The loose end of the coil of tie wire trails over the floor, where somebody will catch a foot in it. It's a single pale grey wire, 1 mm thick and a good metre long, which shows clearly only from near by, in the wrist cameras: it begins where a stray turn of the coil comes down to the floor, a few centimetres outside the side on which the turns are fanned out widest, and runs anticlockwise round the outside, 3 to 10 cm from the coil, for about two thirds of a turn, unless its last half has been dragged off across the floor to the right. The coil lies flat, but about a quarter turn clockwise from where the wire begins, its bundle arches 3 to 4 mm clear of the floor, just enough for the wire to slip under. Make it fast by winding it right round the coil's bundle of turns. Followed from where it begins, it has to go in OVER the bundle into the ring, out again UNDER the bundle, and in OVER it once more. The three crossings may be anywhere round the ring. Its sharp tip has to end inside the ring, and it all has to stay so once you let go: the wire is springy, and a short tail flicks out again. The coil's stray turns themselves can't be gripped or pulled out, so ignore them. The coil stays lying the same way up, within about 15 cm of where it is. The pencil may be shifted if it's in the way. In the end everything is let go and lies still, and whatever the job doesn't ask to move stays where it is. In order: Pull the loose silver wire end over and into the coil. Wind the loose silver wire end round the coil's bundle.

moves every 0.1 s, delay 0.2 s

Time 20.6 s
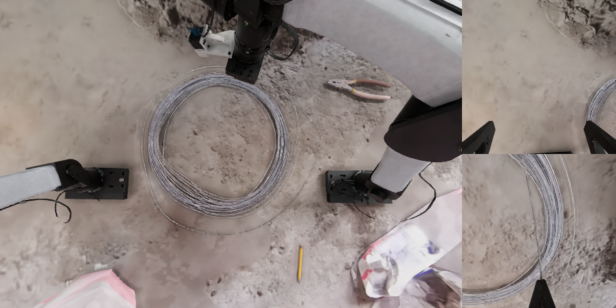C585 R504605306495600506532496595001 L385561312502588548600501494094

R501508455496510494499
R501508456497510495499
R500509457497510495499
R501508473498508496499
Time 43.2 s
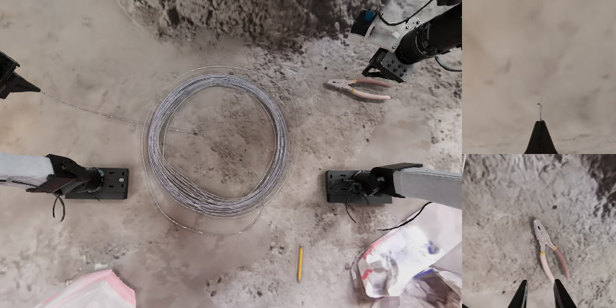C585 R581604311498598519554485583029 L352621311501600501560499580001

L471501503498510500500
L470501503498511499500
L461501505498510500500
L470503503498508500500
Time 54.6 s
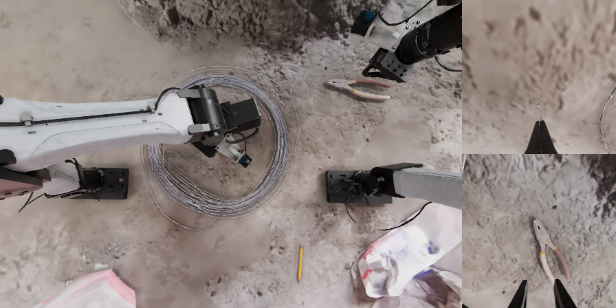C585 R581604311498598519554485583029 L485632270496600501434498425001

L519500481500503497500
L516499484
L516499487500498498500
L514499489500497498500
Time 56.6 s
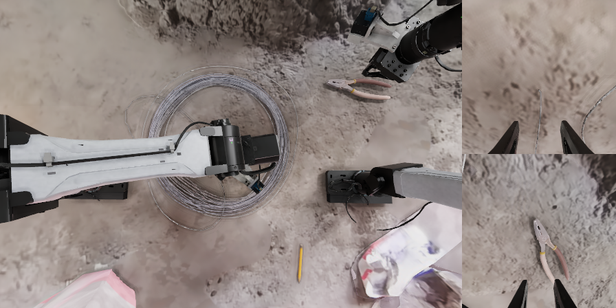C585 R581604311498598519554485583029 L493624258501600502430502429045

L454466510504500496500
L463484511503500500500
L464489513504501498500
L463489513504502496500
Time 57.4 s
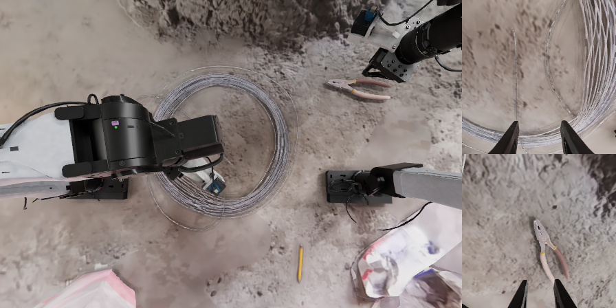C585 R581604311498598519554485583029 L470608261509600504431509428045

L458492513504502496500
L467490512504502495500
L473491510504502495500
L474495508503502497500
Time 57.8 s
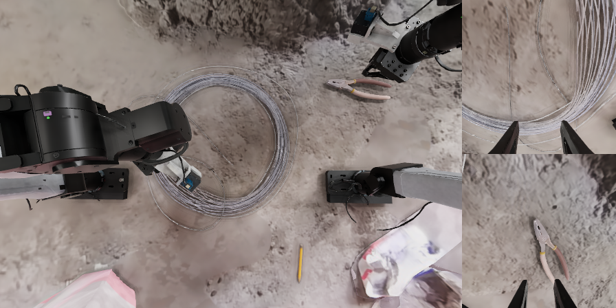C585 R581604311498598519554485583029 L460606264514599506432514428045

L474496507503502498500
L478495506503502498500
L481496504502502498500
L483498503502502499500
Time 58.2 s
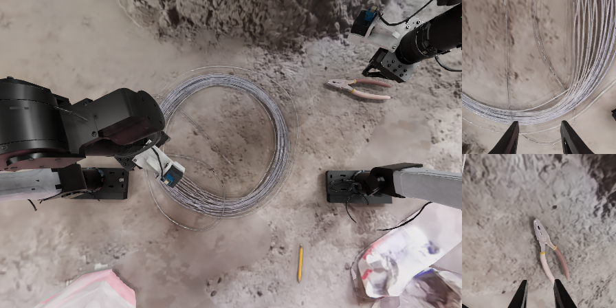C585 R581604311498598519554485583029 L453604266516598508432517428045

L484498503
L485498502
L485498502
L484498502
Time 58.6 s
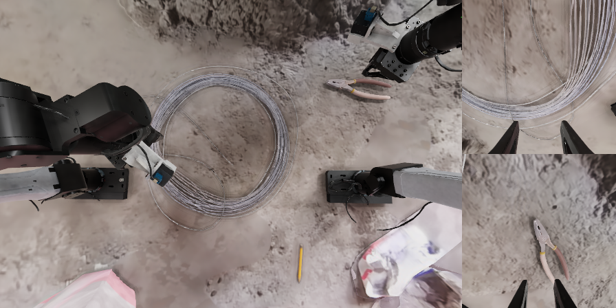C585 R581604311498598519554485583029 L450604267516598509432518429045

L487498501
L490499500
L493500499
L494500499
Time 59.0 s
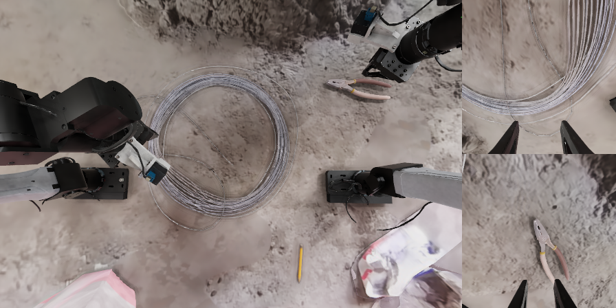C585 R581604311498598519554485583029 L448603268516598509432518429045

L494500499
L494500499
L495499500
L498499500
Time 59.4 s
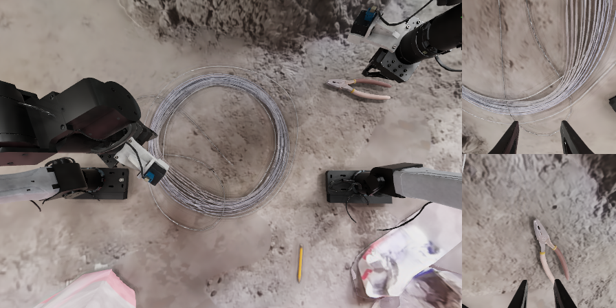C585 R581604311498598519554485583029 L447603267516598509431518430045

hold
hold
hold
hold
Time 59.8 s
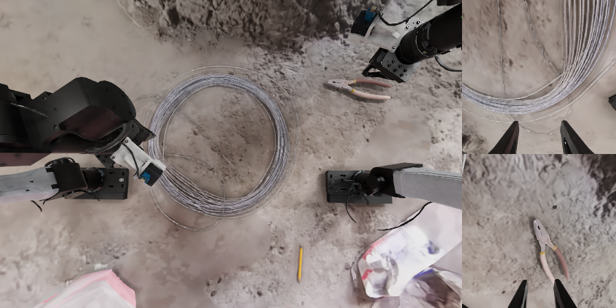C585 R581604311498598519554485583029 L446603267517598509431519430045

hold
hold
hold
hold
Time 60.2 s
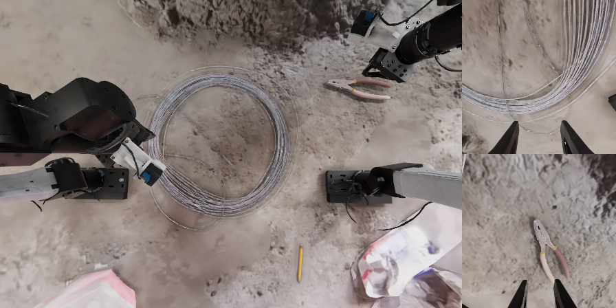C585 R581604311498598519554485583029 L446603267517598509431519430045

hold
hold
hold
hold
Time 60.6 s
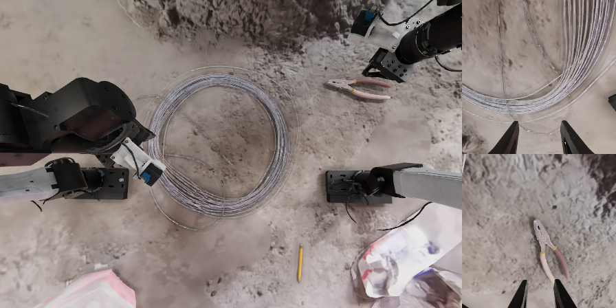C585 R581604311498598519554485583029 L446603267517598509431519430045

hold
hold
hold
hold
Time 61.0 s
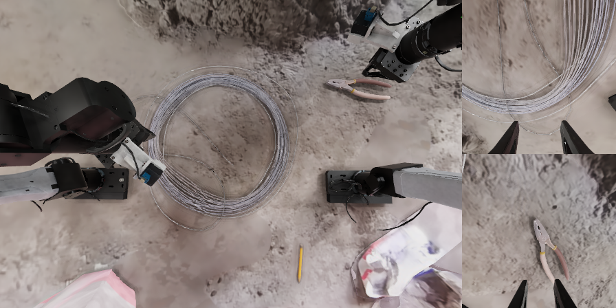C585 R581604311498598519554485583029 L446603267517598509431519430045

done
